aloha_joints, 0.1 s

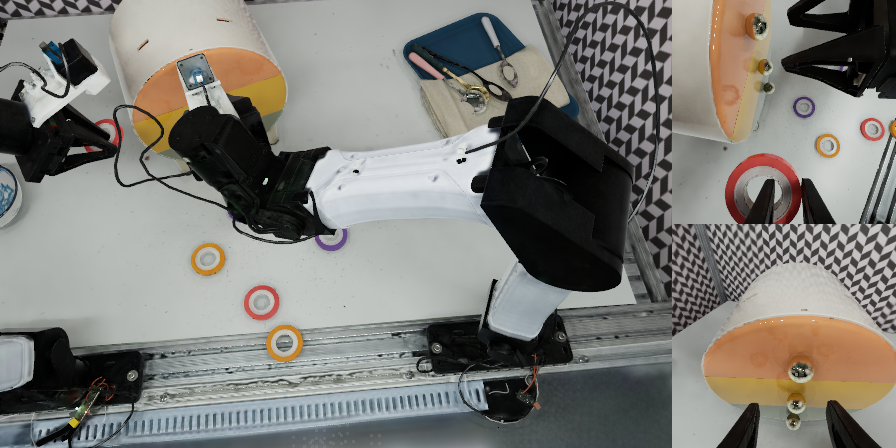R joints 65 97 59 15 41 15, 302 70 210, 89 34 -30, 36 -93 1, 51. L joints -4 69 67 -65 33 50, 249 196 227, 28 -57 -77, -88 -48 3, 18. Camera -109 -67 713, 42 -3 -91, -9 -100 -1
[-0.072, 1.201, 1.174, -1.141, 0.572, 0.873, 0.20, 1.128, 1.689, 1.032, 0.261, 0.713, 0.256, 0.57]

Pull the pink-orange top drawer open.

[-0.075, 1.180, 1.199, -1.165, 0.603, 0.889, 0.16, 1.104, 1.730, 1.070, 0.300, 0.731, 0.236, 0.56]
